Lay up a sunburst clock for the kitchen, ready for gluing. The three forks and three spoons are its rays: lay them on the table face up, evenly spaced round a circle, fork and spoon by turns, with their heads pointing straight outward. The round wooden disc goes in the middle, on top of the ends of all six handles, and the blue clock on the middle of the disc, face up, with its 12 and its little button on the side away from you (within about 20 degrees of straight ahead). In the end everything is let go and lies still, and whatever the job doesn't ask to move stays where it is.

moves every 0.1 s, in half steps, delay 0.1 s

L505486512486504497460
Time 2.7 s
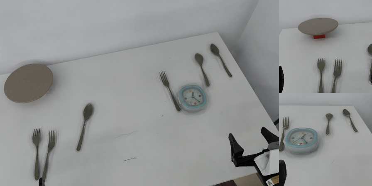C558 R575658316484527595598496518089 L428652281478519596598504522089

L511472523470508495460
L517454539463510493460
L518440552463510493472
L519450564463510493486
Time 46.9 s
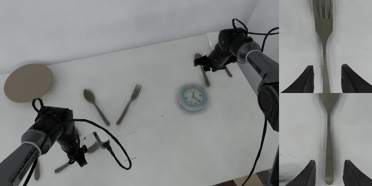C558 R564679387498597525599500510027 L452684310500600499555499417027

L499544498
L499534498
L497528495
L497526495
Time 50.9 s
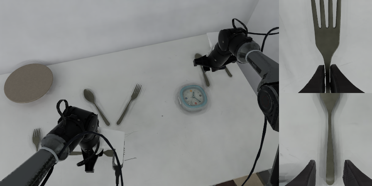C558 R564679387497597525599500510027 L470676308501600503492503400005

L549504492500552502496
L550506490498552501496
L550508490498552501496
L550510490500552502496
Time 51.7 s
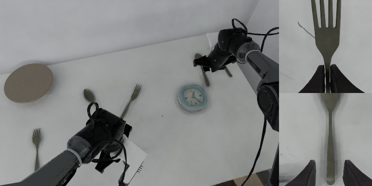C558 R564679387497597525599500510027 L485676305502600503440503420005

L550518488497552503496
L551520486497552503496
L544536488497544503496
L537552491497538503496
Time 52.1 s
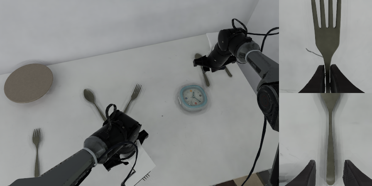C558 R564679387497597525599500510027 L493679304500600501421501438005

L524558494498524501496
L517556498500514498496
L509544498500508498496
L507536496
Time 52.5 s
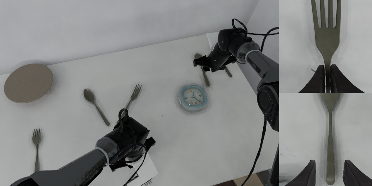C558 R564679387497597525599500510027 L495688304500600500416500445005

L505528495
L506526493
L506520493
L506514493
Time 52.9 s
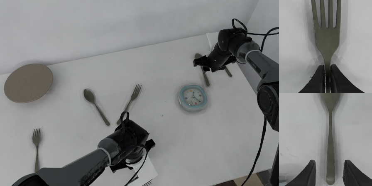C558 R564679387497597525599500510027 L495690304500600500416500445005

L506510493500504500523
L506508493500504500523
L506508493500504498516
L503508495
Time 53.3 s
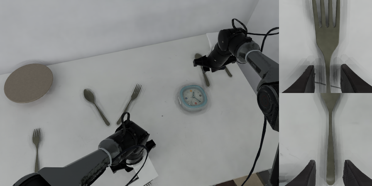C558 R564679387497597525599500510027 L495691304500600500416500446027

L501506496
L501502496
hold
L502480499
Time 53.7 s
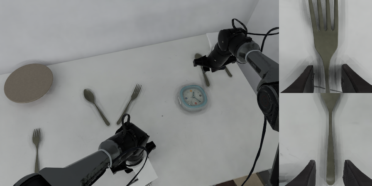C558 R564679387497597525599500510027 L495692303500600500415500447027

L502458500
L500460500
L500452498
L499454498
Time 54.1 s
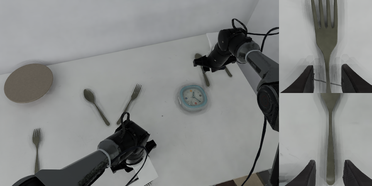C558 R564679387497597525599500510027 L496687303500600500415500447027

L499454498
L498458500
L498464500
L499468498
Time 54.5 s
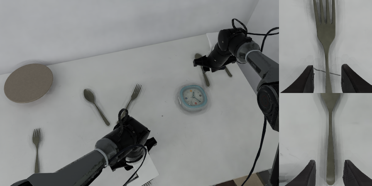C558 R564679387497597525599500510027 L496682303500600500415500447027

L498468500
L498470500
L498470500
L498474500
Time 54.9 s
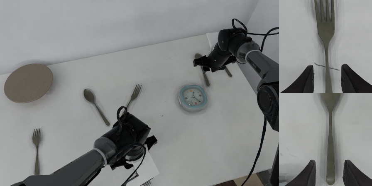C558 R564679387497597525599500510027 L496679303500600500415500447027

L498480500
L498484500
L498486500
L498488500
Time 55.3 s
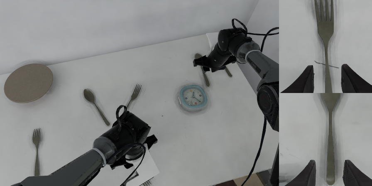C558 R564679387497597525599500510027 L496678303500600500415500447027

L500490500
L500494500
hold
hold
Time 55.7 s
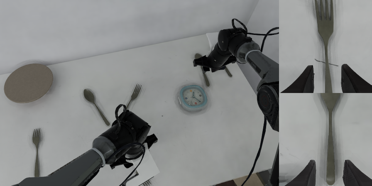C558 R564679387497597525599500510027 L496677303500600500415500447027

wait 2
R502522500
R504546501
R503558503
R504560501500498500500
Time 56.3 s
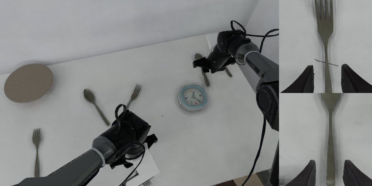C558 R564685387497597524599500511027 L496677303500600500415500447027

R504548501
R506534501
R506528501
R506526501
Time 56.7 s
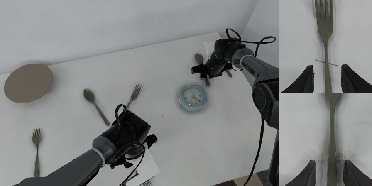C558 R564690387497597524599500512027 L496677303500600500415500447027

R506520501
R506514499
R506506499500502500473
R504506499500502500473
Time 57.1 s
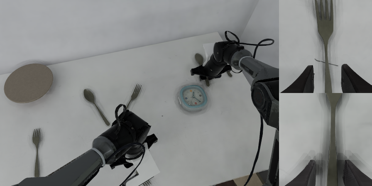C558 R564692387497597524599500512013 L496677303500600500415500447027

R506506499500502500488
R506506499500502500491
R504506499500502500491
R504504499500502500491
R504488499
R504470499
R505440497
R503408495
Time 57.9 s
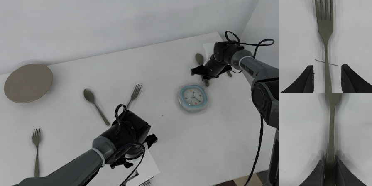C558 R565690386497597522599500511010 L496677303500600500415500447027

R500416500
R499438504
R499464504
R500474502
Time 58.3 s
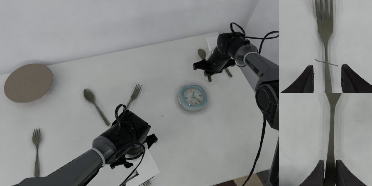C558 R565684386497597523599500511010 L496677303500600500415500447027

R499474504
R499474504
R499478504
R499484504
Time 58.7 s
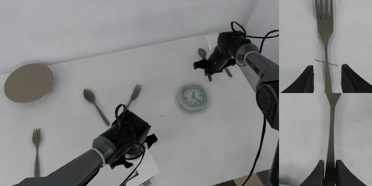C558 R565681387497597524599500511010 L496677303500600500415500447027

R500492502
hold
hold
hold
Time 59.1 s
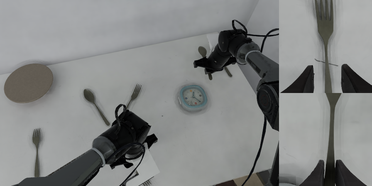C558 R565681387497597524599500511010 L496677303500600500415500447027

L497490503499484496508
L497482505499470489508
L496474507498458485500
L493472511496454483500
L491472510494454482500
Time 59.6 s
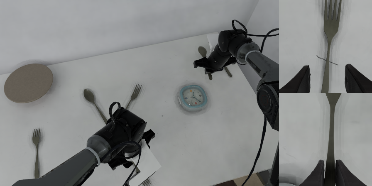C558 R565681387497597524599500511010 L496673304507600500427505432035

L493472511494454482500
L494474509494454482500
L496474509492454482500
L496474509492452482500
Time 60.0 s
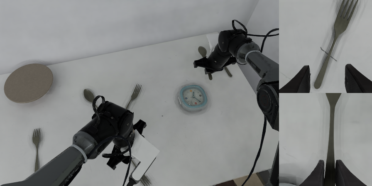C558 R565681387497597524599500511010 L494668306517599501450509414035

L496476509490452481500
L496476509490452481500
L496478507491454479500
L496478507489454479500
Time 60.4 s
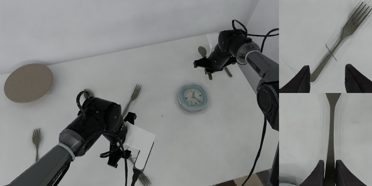C558 R565681387497597524599500511010 L493664308525597502472509405035

L498478510489454479500
L499478512489452479500
L499478512487452478500
L501478513487454478500
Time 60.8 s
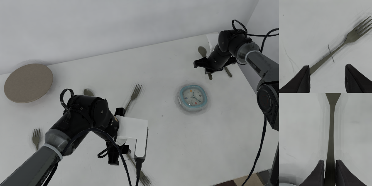C558 R565681387497597524599500511010 L492659309533594504497505400035

L501478513487454478500
L501478513485454476500
L501478513485454476500
L501478513483454475500
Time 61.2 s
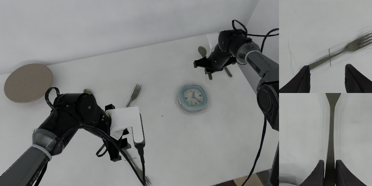C558 R565681387497597524599500511010 L490656311541591506522497403035

L503478513483454475500
L502476515484454473500
L502476515484454473500
L502476517482454473500
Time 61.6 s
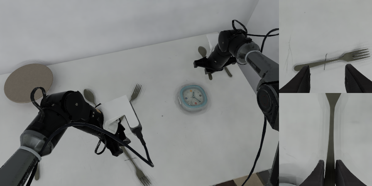C558 R565681387497597524599500511010 L489652312548587509544485411035

L502476519482454473500
L503474519482454471500
L503474519482456471500
L503474521482456471500
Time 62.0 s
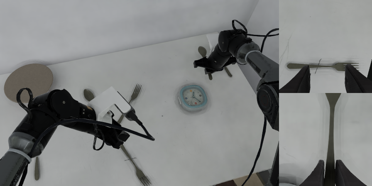C558 R565681387497597524599500511010 L488648313555583512561471426035

L502474523481456470500
R481480487501506513491 L502476523482458471500
R462462472502512523491 L502476523482460471500
R457460467500512525491 L505480522487468476500
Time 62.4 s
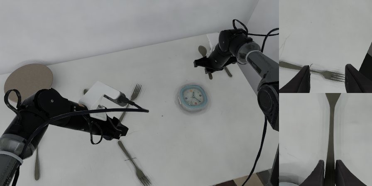C558 R562676385493596526600505508010 L487645315561577516571455446035

R448460460499514531491 L505480522487468476500
R443462457498516533491 L502478523486466474500
R448470458497514530491 L502480523487468476500
R442468459496514532491 L502478523487468476500
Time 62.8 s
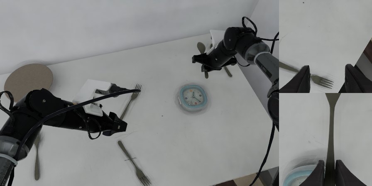C558 R556669380483594528598518501010 L487643316565574519574446459035

R438464458495516536491 L502478523486468474500
R446472462494514532491 L502480523487470476500
R442470461494514533491 L502478523486470474500
R436468457493514537491 L500476525484468471500
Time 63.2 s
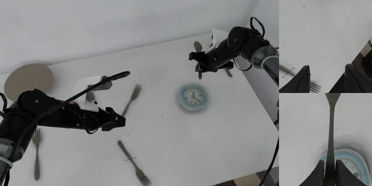C558 R549661374471591529594532494010 L486640317568570522573437474035

R443476463492512533491 L501478523488470474500
R439474462491512535491 L501478523486470474500
R436470459489514536491 L500478525484468471500
R443476465489512534491 L500480525486472474500
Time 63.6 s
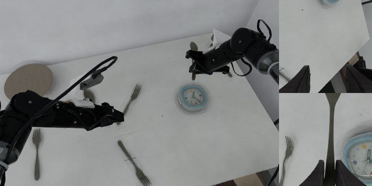C558 R540654367457585530587548486010 L485638318571565526569428492035

R439474464487512536491 L500478525484472471500
R434472459486512540491 L500476525482470471500
R441478465487512534491 L501478523484472473500
R437476464485510535491 L501478523484472471500
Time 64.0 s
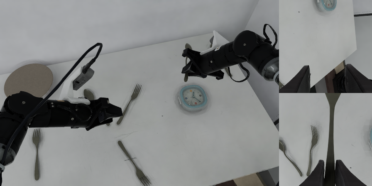C558 R533648361447580530578559481010 L485636320574561529562422506035

R433472463482512539491 L498476524483470469500
R442478469483510535491 L498478524484474471500
R438474466481510536491 L498478524482474471500
R433470463480508540491 L498476524481472469500
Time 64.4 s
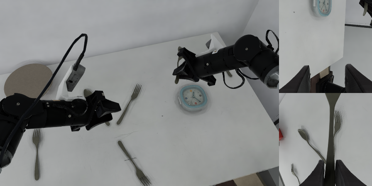C558 R526642355437573528568569475010 L484633321576556533552417520035

R440478467481508536491 L499478522484476471500
R436474466478506538491 L496478524483474469500
R431472462474506539491 L496476524481472469500
R442478469475506535491 L497478522482476471500
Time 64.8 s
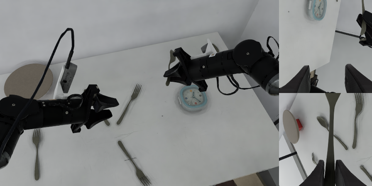C558 R517636349427563526556577468010 L483632323578551537540415534035

R438476466472506536491 L497478522481476469500
R433472461470504538491 L496476524480474466500
R444478470473504533491 L497478522483478469500
R439476464470502536491 L496478524481476469500
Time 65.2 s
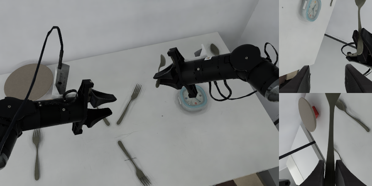C558 R508630342418553521542581459010 L482629324579546541524416548035

R432474458466500537491 L494476523480474466500
R444480470470500532491 L495480521483478469500
R446480470468500531491 L495480521483480469500
R446482468466500529491 L495478521483480469500
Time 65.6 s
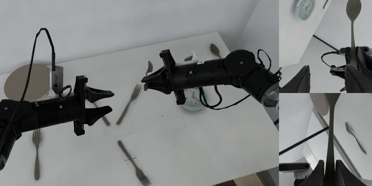C558 R501626336412544516532581451010 L482628326580541544510419558035

R448482469466500529491 L495480519481480469500
R458488477471500524491 L496484517486484474500
R464492481474498520491 L496484517489486477500
R467492484475498518491 L496482517491488477500
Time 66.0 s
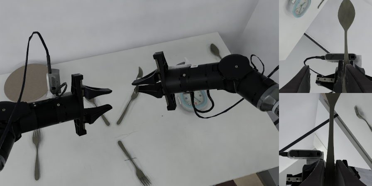C558 R496623333409539513526579445010 L481627327580538546500423564035

R467494484475498518491 L496482516491488477500
R468496486475498518491 L496484516491488479500
R470498486475496517491 L499486514492490482500
R470500486476496515491 L497486514492490482500
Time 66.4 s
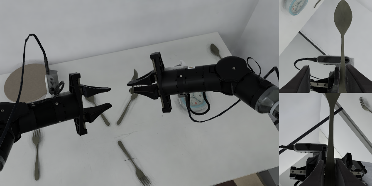C558 R494621331407535512522578441010 L481626327580536547494426567035

R470500486476496515491 L497486514493490480500
R470500486476496515491 L496484516493490480500
R475502492478498513491 L499486514496492483500
R480506497481498512491 L499486512498492485500
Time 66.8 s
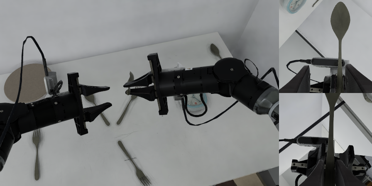C558 R492620329406532510520576438010 L481626328580534549489428569035

R482510500483498510491 L499488512497494487500
R484510500484498508491 L499488512499494487500
R484510500484498508491 L499488512499496489500
R484512500484498508491 L500492510500496492500
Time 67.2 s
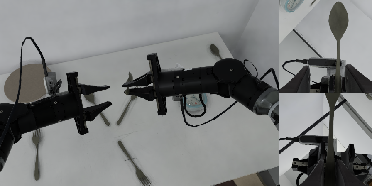C558 R491620329406532510519576437010 L481625328581532550486429569035

R486508499486498507491 L498496508499498494500
R491504496490496506491 L499500506
R495500495495496505491
R498498493
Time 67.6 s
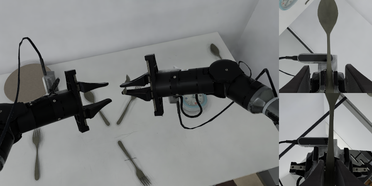C558 R490622329405530508517572433010 L480624329581530551483430569035

R499498496
hold
hold
hold
